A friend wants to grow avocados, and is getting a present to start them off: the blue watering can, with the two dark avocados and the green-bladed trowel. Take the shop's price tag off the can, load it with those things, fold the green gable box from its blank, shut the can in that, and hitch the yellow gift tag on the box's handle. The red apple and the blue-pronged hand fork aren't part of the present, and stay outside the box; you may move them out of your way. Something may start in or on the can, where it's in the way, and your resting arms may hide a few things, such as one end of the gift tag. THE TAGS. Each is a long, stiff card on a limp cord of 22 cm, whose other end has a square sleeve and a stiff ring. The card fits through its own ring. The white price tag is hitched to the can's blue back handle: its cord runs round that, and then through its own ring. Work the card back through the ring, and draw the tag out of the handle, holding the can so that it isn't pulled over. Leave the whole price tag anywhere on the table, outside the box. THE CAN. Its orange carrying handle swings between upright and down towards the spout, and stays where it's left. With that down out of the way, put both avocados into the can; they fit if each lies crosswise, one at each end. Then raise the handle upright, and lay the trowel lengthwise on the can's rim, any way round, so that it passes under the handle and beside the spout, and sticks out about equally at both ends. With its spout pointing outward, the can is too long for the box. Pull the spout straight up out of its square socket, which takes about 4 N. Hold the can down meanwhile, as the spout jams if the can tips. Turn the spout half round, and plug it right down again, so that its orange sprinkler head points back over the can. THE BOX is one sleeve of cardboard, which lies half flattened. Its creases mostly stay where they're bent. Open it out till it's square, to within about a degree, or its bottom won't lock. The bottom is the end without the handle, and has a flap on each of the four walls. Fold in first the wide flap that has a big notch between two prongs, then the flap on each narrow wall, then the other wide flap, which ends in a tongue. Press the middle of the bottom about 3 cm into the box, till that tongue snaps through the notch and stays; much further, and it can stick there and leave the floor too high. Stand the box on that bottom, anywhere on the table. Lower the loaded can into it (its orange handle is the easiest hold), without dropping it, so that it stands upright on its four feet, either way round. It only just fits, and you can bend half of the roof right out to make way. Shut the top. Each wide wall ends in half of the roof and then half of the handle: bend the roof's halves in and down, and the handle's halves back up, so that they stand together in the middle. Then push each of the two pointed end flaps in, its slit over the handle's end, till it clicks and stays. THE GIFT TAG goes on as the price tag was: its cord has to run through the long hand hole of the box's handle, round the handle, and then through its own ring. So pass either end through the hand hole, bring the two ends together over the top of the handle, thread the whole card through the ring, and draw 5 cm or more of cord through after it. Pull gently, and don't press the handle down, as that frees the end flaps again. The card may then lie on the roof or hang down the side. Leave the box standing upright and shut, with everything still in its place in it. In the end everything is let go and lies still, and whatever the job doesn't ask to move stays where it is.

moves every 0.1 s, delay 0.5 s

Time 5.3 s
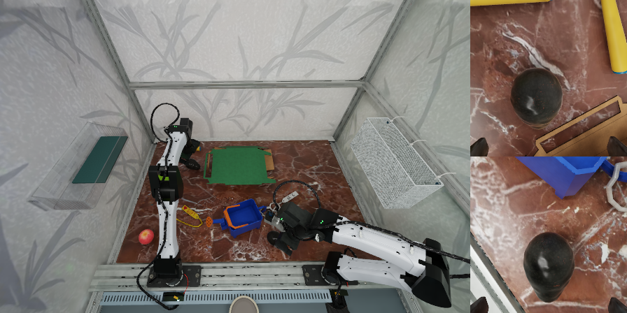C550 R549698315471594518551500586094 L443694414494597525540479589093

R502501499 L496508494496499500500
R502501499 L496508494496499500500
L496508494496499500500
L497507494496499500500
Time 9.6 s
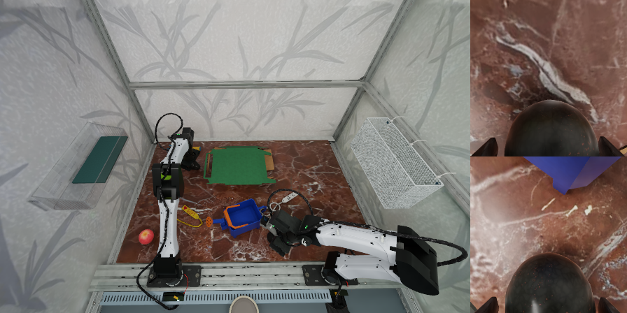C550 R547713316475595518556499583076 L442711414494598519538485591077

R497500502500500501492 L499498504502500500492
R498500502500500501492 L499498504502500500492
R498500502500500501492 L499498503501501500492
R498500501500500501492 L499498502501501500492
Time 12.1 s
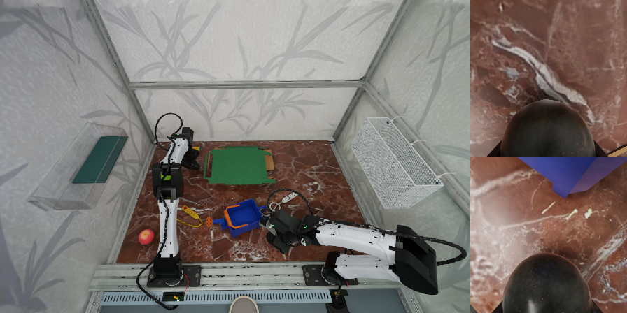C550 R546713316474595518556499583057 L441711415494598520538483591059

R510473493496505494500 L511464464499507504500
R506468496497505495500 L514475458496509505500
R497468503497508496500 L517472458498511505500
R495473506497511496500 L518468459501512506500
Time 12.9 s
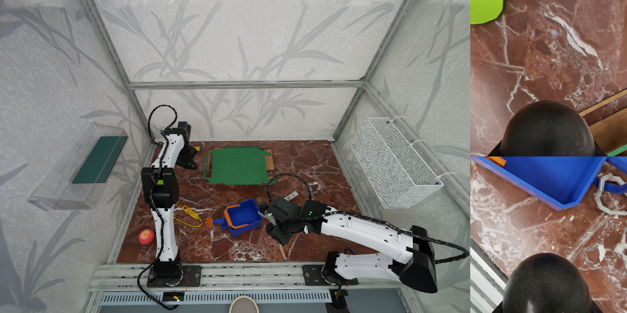C550 R543691318478596517563501578057 L444690399494598517544487589059

R492492511498511497500 L511480469501510506500
R493492512498512498500 L511479469502510506500
R492491514498513498500 L511480465501510507500
R487490518498514498500 L514481456499512508500
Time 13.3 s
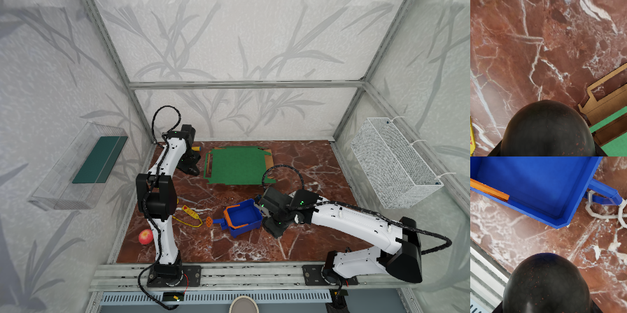C550 R539685321483597515570501571057 L450684387493598516555490583059

R491492514498511498500 L510481466500510506500
R493492512498511498500 L508481466500509506500
R494491512498512497500 L508484462500509507500
R490491514498513497500 L510484456499511508500
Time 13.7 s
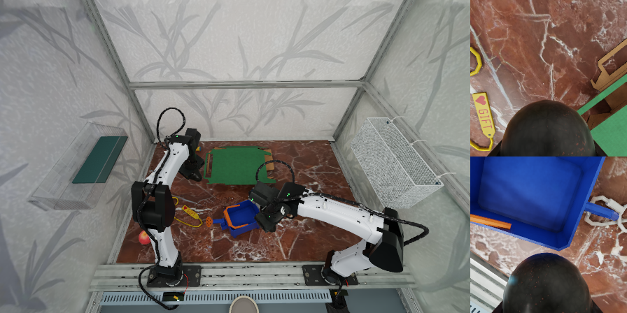C550 R533685326487598514578502563057 L455681378491598517564493577059

R494493511498510497500 L509484463500510506500
R495496512498510497500 L501486477500505505500
R495497513498510497500 L495492488500502504500
R492497514498510497500 L494496492500500504500
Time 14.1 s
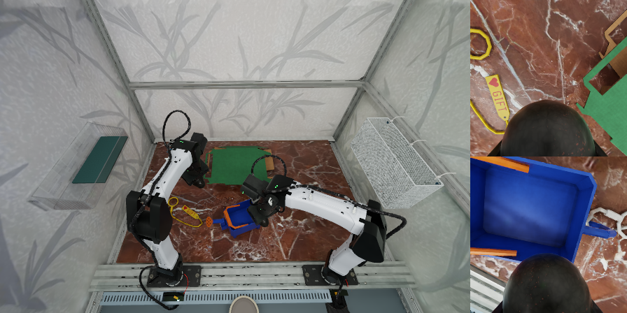C550 R528684331489599513584502554057 L460677368489598517572496570059

R496497510498508497500 L495496494500500504500
R500499507499506497500 L495495494500500504500
R503500505499504498500 L494495494500500503500
R503500505500503498500 L494495495501500503500
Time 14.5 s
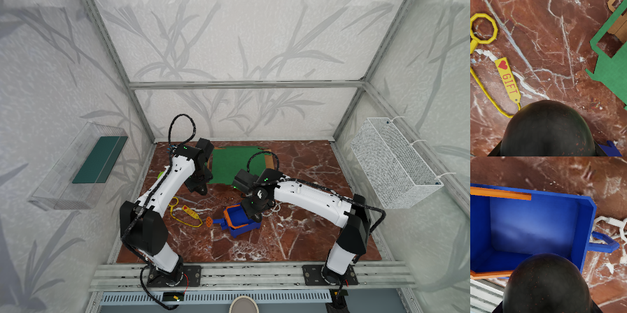C550 R523683335492599512589502545057 L464674359488598517578498562059

R502501506 L495495495501500503500
R500500506 L496495495501500503500
R499500507 L496495495501500503500
R498500508 L495495495501500503500
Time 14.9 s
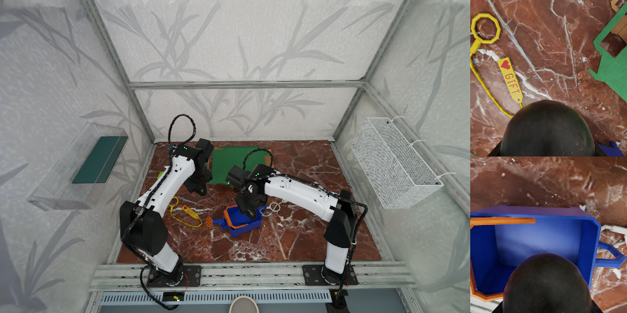C550 R519685339494599511592502539057 L464674359487598517578499562059

R500498507 L495495495501500503500
R501496505 L495495495501500503500
R502494503 L496495495501500503500
R503494503 L496495495501500503500
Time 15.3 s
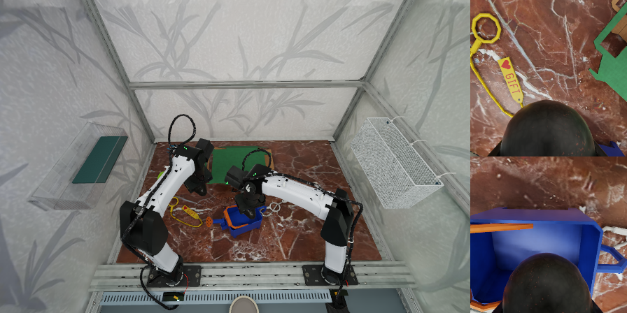C550 R518687340495599510592501538057 L464674359487598517578500562059

R503494503 L496495495
R503494503 L496495495
R503494503 L497495495
R503494503 L497496496
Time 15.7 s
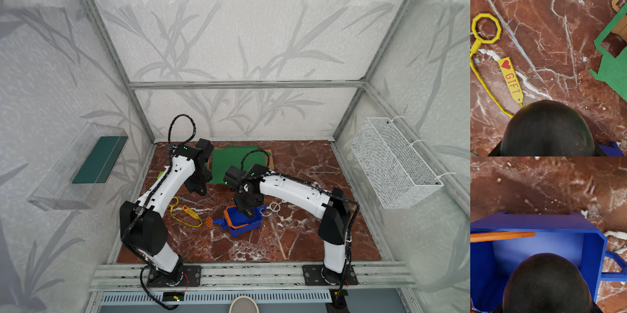C550 R517688341495599510593501538057 L464674359487598517578500562059

R503494503 L498496497
R504494502 L499497497
R504495502 L499497497
R504497500 L499497497
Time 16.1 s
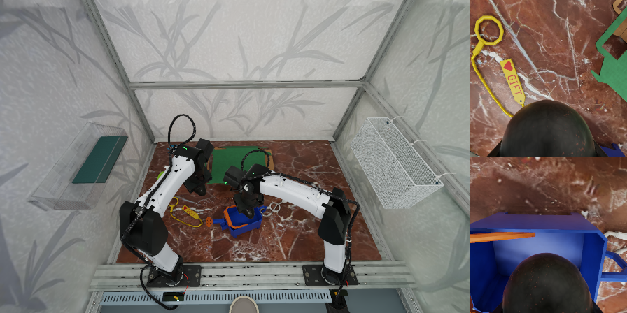C550 R517688341495599510593501538057 L463674359486597517578500563059

R504498499 L499497497
R504498499 L499496497
R504498499 L499496497
R504498499 L499497498
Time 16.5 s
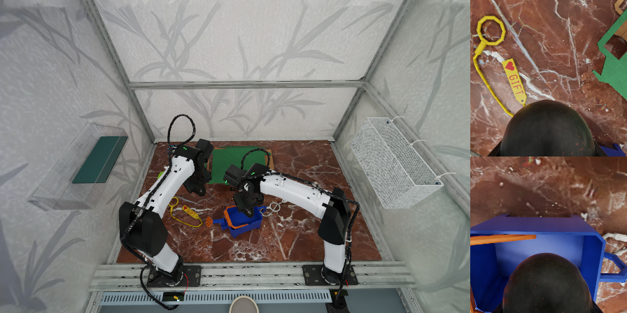C550 R517687342495599511593501537057 L463674358485597517578501563059

R504498499 L500497498
R504498499 L500498498
R504498499 L500498498
R503498499 L500498499
R503498499 L500498498
R502498499 L500498498
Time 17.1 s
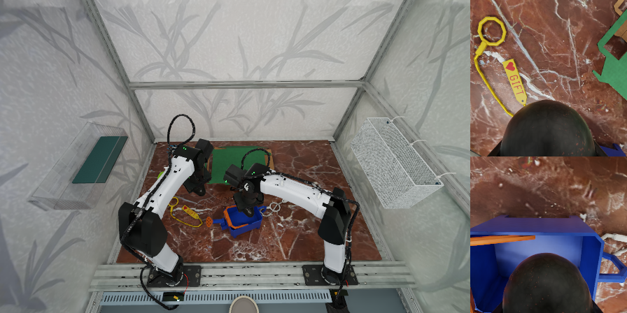C550 R517687342495599511593501537057 L463673358485597517578501563059

R501498500 L500498498
R501498500 L500498498
R501498500 L499498498
R501498500 L499498499
R500498499
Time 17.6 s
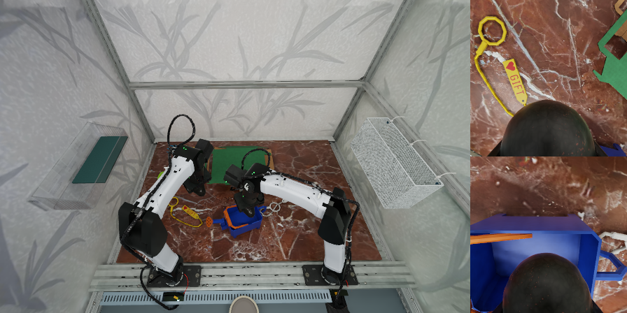C550 R518687342496599511593500537057 L463673358485597517578501563059

R500498499
R500498499
R500498499
R500498499
R500509500499500501500
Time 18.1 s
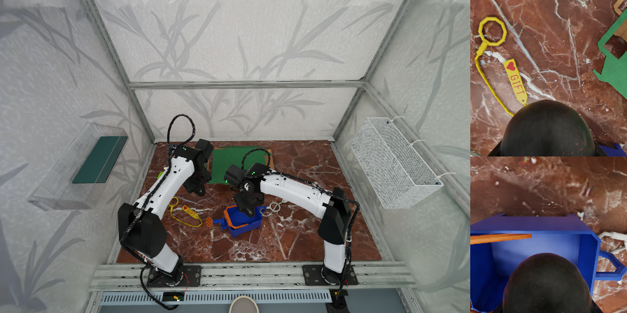C550 R518687342496599511593500537057 L463673358485597518578501562059

R500520500
R500530500499500503500
R499535500499499504500
R493532501499499508500
R487527501499499511500
R480519499498499515500
R476513496497498518500
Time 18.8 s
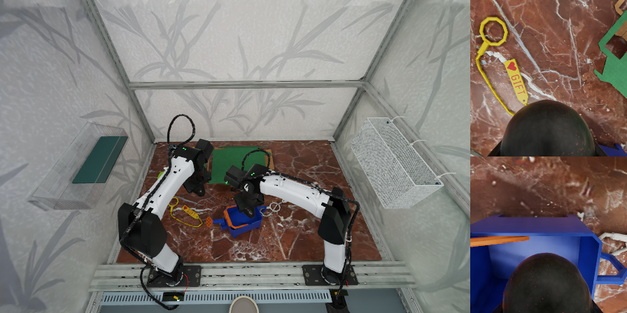C550 R519691342497599510593499537057 L463673358485597517578501562059

R473506494496498521500
R472502493495498522500
R471497492494498522500
R470497491494498521500
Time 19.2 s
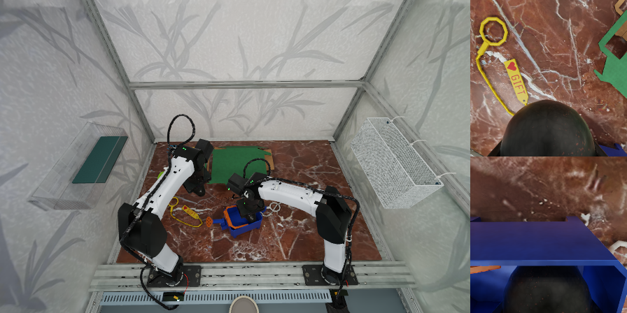C550 R519704341495600507593502536057 L463673358485597517578501562059

R470498489493498521500
R471499488493498520500
R478499489494499516500
R484499491495499511500
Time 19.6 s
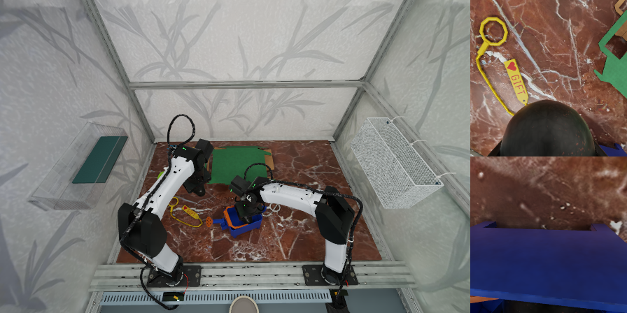C550 R515707340483598504592514535057 L463673358485597517578501562059

R489499493496499508514
R491499494497498506508
R493500494498498505500
R495500495498498504500
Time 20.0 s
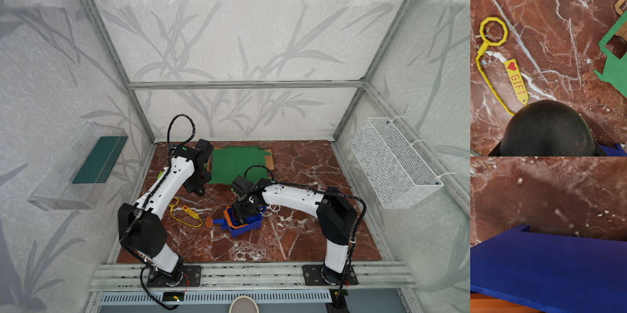C550 R509707339468595500589530535057 L463673358485597517578501562059

R495501495498499504500
R495501494498499504500
R495501494498498504500
R496500494498498504500
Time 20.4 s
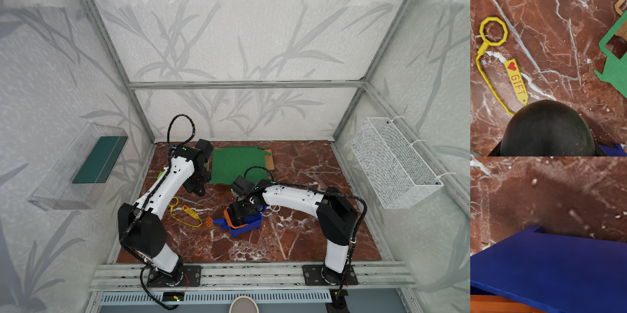C550 R507706338464593499587535534065 L463673358485597517578501562059

R496500495498498504500
R496500495498498504500
R496500495498498504500
R501489495498498504500
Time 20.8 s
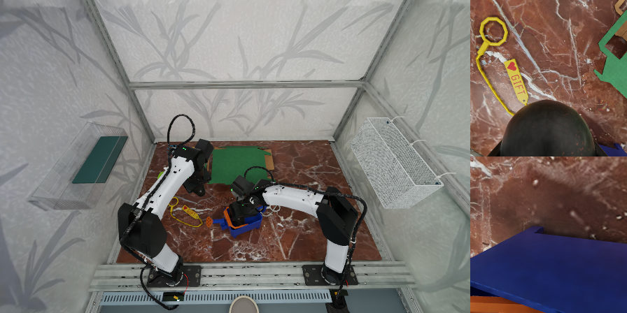C550 R506706338464593499587535534065 L463673358485597517578501562059

R506478496498498504500
R511467496498498504500
R512457497499498504500
R511451498499497504500
R511449497499497504500
R510461494498497503500
R518466495501495501495
R524468497504493500495
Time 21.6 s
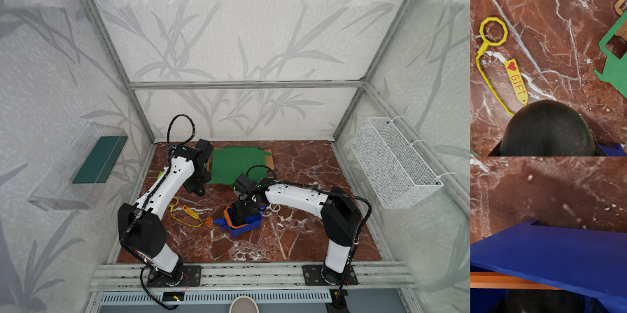C550 R510702338464593498588535532065 L463673358485597517578501562059

R526468500506492500492
R531473506512489500492
R536481509517486498492
R527491507514488498492
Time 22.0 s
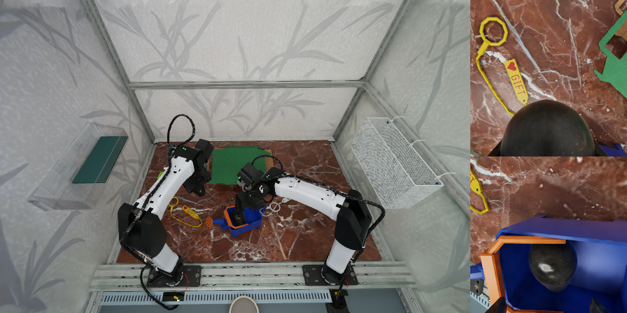C550 R513689340462593499587536533064 L463673358485597517578501562059

R530498508515487496492
R532501511517486496492
R534501512518486496492 L515500496498504499500
R531497514519486497494 L530501493497508498500
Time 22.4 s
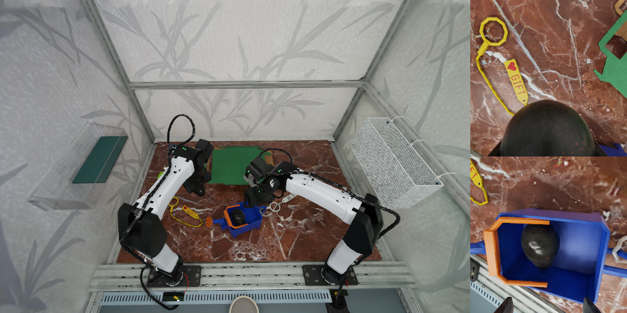C550 R521680341463593504586533540053 L463673358485597517578501562059

R524494515519486498500 L543502490496511497500
R522498515517485499500 L548506489494511497500
R522501515516484500500 L548511489491510497500
R521502514516484502500 L548513488490509497500
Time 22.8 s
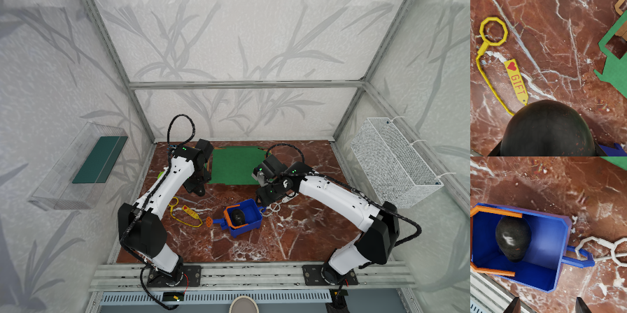C550 R535679344467593514582520553040 L463673358485597518578501562059

R510500510512486502500 L532513491491506498500
R506500509511485505500 L532511489492506498500
R503500509510483507500 L535511487492506498500
R507504508510481508500 L544511486492508498500
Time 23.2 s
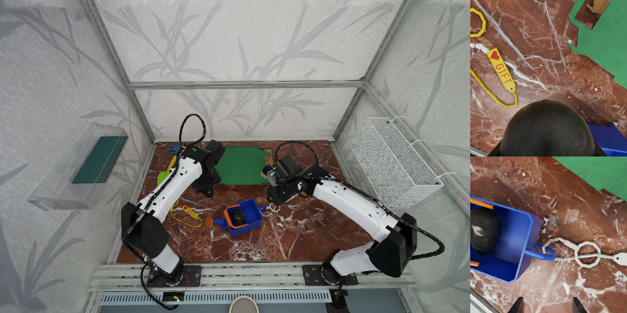C550 R543677347468592524577510563038 L475670356489597519585500552059

R507503508510480509500 L549514482492507498500
R502503506509479511500 L547515481492505499500
R500503505509478512500 L545515479492503499500
R499503504508478513500 L543516478493501500500
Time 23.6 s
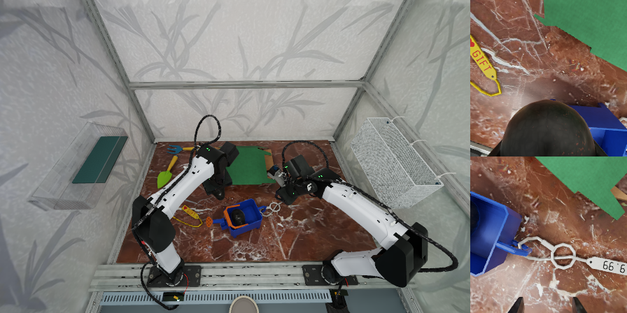C550 R550678351467589530571502571038 L486671354492598516590500544059

R499502504508477513500 L541518478494499500500
R497502503508478512500 L536519478494498501500
R493503501506481511500 L527518483495497501500
R494507500505481511500 L517523489495497501500
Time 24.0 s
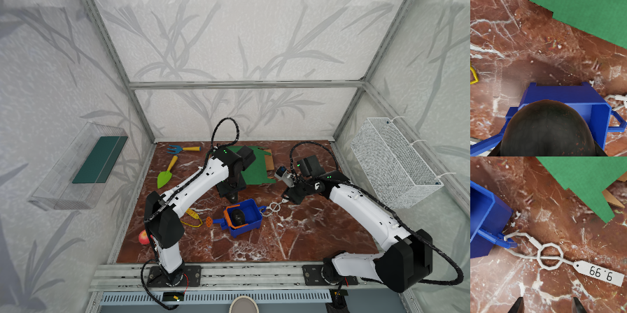C550 R557681353459586530561501579038 L501672350496599514594499535059

R497507500504481511500 L509526494496497501500
R499507501504482511500 L507530496496497501500
R498506499504483511500 L507531495496498502500
R493502496503487509500 L507525496496499501500
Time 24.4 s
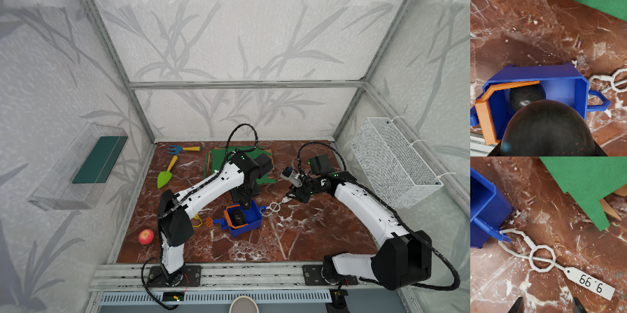C550 R560681355449581529549501587038 L513674344497599513595498532059

R493501496503488509500 L506520496496500501500
R494502496502488510500 L504519496496500502500
R497504498501488510500 L503518495495500502500
R498504498501488510500 L503518495495500502500
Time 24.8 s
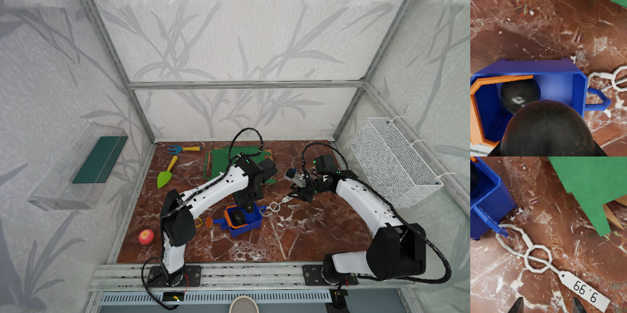C550 R563684357441577524538500592038 L515678343497599512594499535059

R497501498502487510500 L502518495495500502500
R496496499503489510500 L502518495495500503500
R494495498502492509500 L502518494495500503500
R492494497501494508500 L502518494495500503500
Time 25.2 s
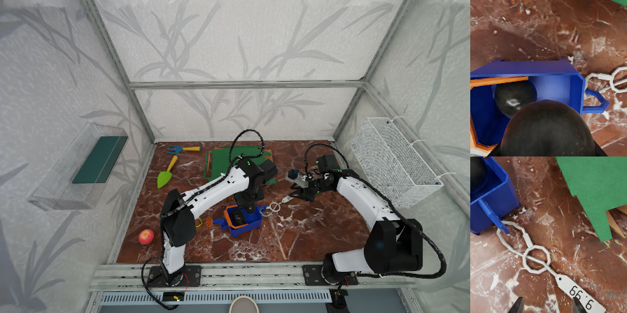C550 R564685357437574522530498595038 L516679343498599512594498535059

R490495496500495508500 L502518495495500502500
R491495497499496507500 L502518495495500502500
R491496497499497507500 L502518494495500503500
R492496497499498507500 L502518494495500503500
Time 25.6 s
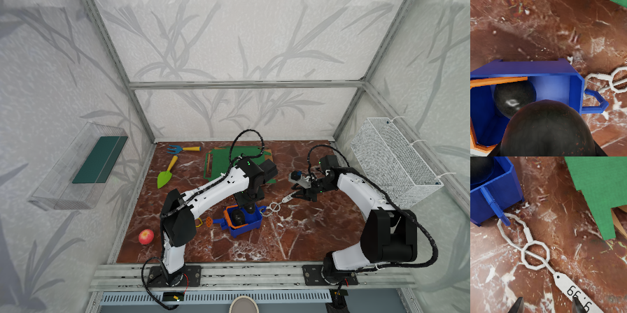C550 R566687358433572517522498597038 L516679343498599512594498535059

R492496497499498507500 L502517494495500503500
R492496497499498507500 L502517495495500502500
R492496497499498507500 L502517495495500502500
R492496497499498507500 L502517495495500502500
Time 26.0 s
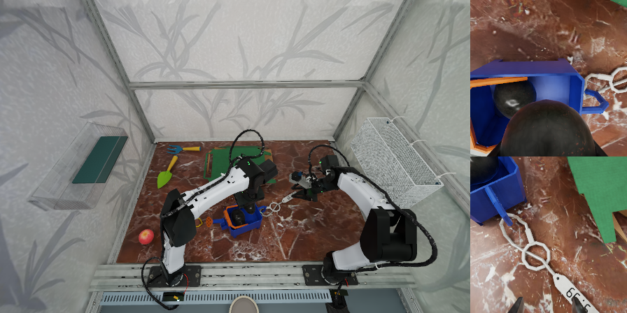C550 R566686357432571516520496598038 L516679343498599512594498535059

R492496497499498507500 L502518494495500503500
R493497498499498506500 L502517494495500503500
R495499498498498504500 L502516495496500502500
R497500498498499503500 L502513495496500502500
R498500499 L502511495497500501500
R498499499 L502510496497500501500
L502510496497500501500
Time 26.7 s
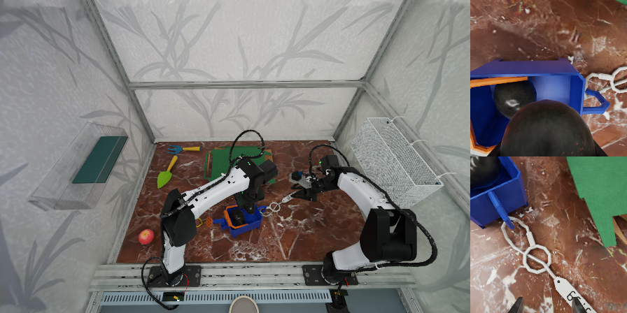C550 R565685357430569516519497598038 L516680343497599512594498535059

L502510496497500501500
L502510496497500501500
L502510496497500501500
L501510495497500501500
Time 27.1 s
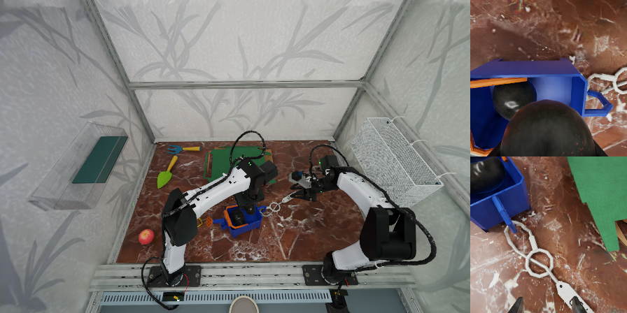C550 R564685357428568515518498598038 L516681343497599511594499535059

L501510495497500501500
L501509496497500501500
L502507497
L502507497
L502507497
L501507497
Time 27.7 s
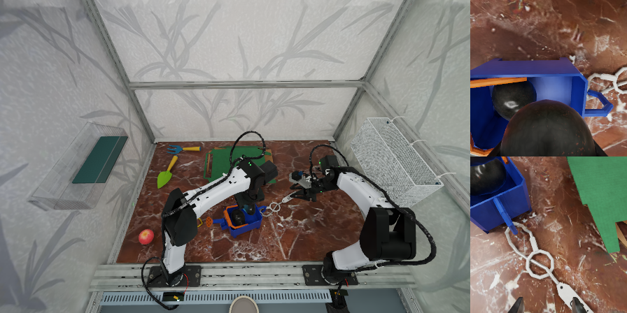C550 R564685357427567514518498598038 L516681343497599511594499535059

L501507498
L501507498
L502507497
L501507498
L501507498
L502507498
L501518497
L501528496
L501533495
L503529497
L506523500
L505520500
L500514498
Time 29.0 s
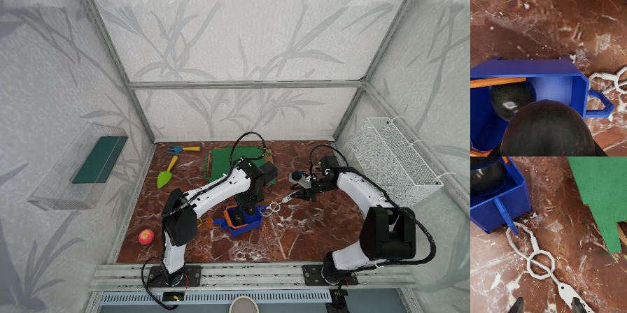C550 R564685357427567514518499598038 L516684342497599510594500535059

L496508496
L491503494
L489498494
L498495498
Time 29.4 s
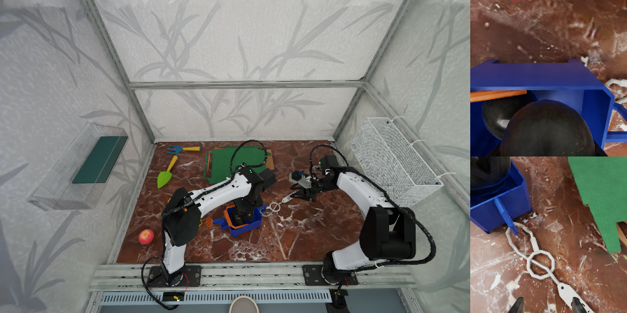C550 R564685357427567514518499598038 L516692341495600509594501535059

L506495502
L510500504
L511503506
L508510503
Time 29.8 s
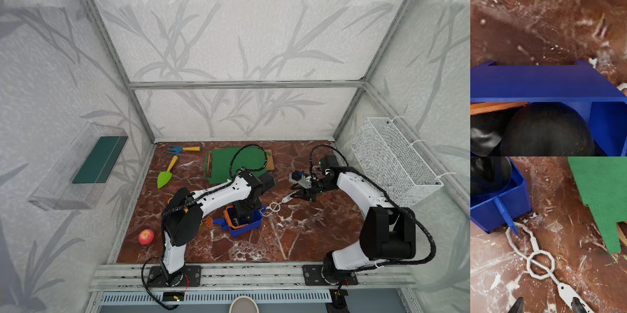C550 R564685357427567514518499598038 L514696340495600508594502535059

L506514502
L505511501
L503509500
L501508498
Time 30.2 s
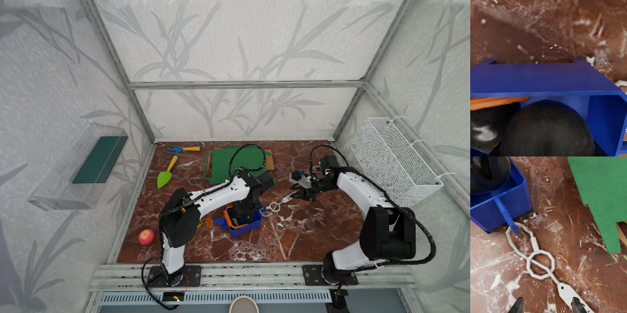C550 R564685357427567514518499598038 L515695341496600509594500535059

L500508497
L499508497498500502514
L499508497498500502507
L499508497
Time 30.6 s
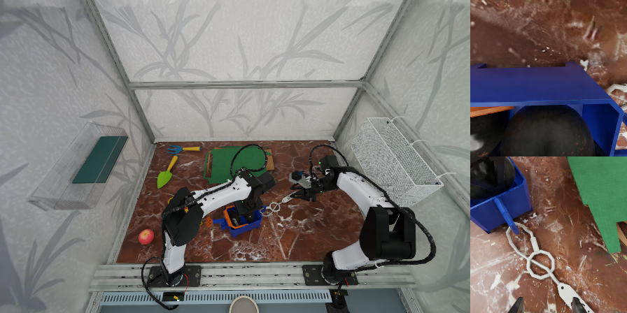C550 R564685357427567514518499598038 L517697342497600510594499535059

L499508497
L499508497
L499507497
L499505497
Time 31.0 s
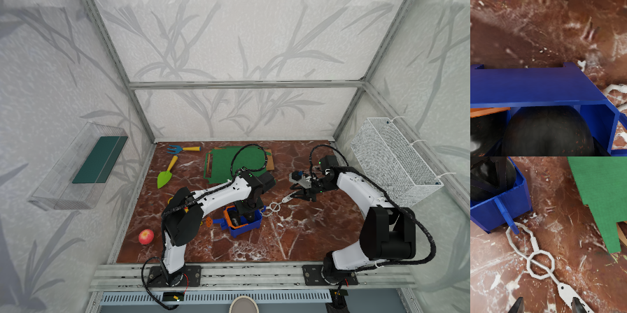C550 R564685357427567514518499598038 L517697342498599510594498535066

L499505497
L499505497
L500492496
L500480495
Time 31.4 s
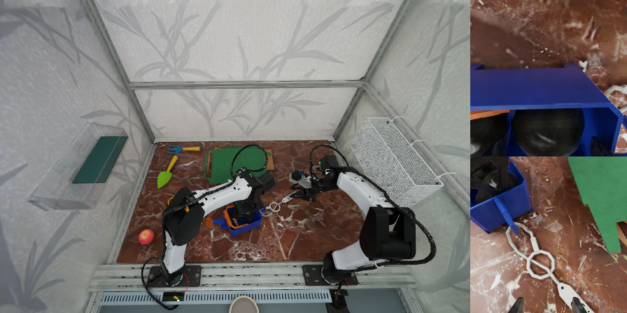C550 R564685357427567514518499598038 L517697342497600509594499535066

L500468494
L500460494
L492458487
L484457480
L482464480
L477462477501499499500
L474463474503499496500
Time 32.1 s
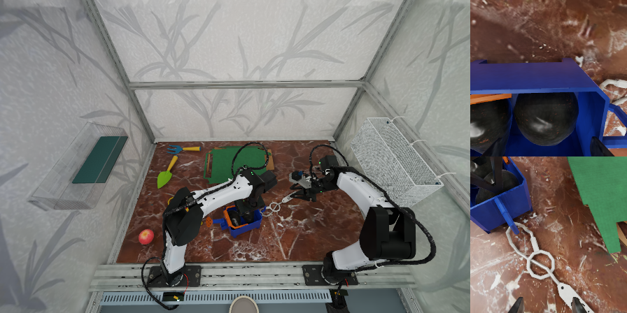C550 R564685357427567514518499598038 L518692342497600509594499535066

L475470476503499496500
R489503496500492500500 L474478476505498494495
R478505492500484501500 L476486480508498493495
R469507487500477501500 L476494481510498490492
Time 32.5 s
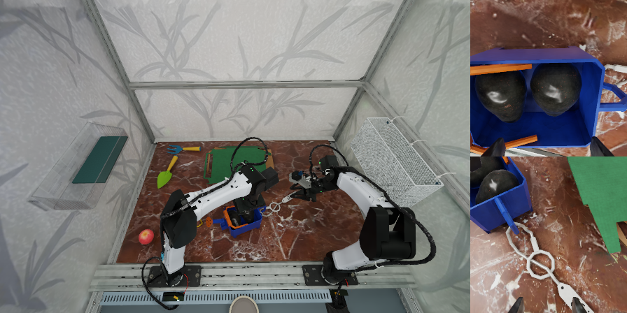C550 R564685357427567514518499598038 L516684338495600508594502535066

R464507483500474502500 L481493486514497487492
R464505481500473502500 L485493491516497484492
R465504481500473503500 L489494493517496483492
R466505480500473503500 L490496495517496482492
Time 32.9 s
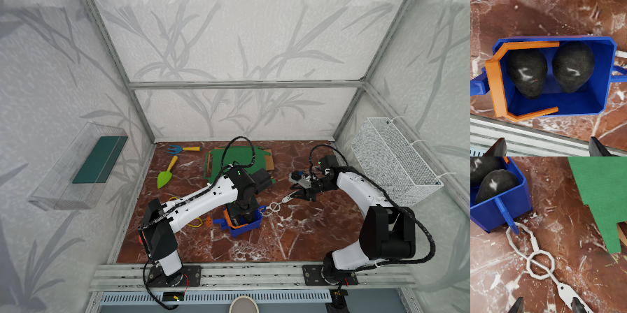C550 R563686357427567512516499599038 L508676330500599511594496535063

R468505480499475503500 L492496496516496483492
R478504482499481502500 L496494501513496486492
R489501486499489502500 L497495502514496486492
R497499489498495501500 L497498502514496486493
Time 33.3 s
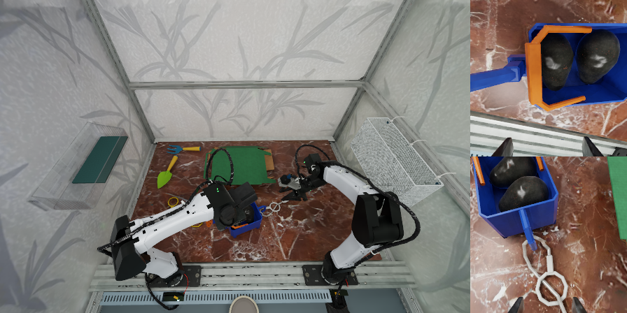C550 R552688353426567493490499599038 L499676322509598520592484535052

R500498492498497501500 L496499501512497488500
R500499493497498501500 L502497506510497490500
R499499493497498501500 L507497511508497492500
R499500493497499501500 L509502512506498495500
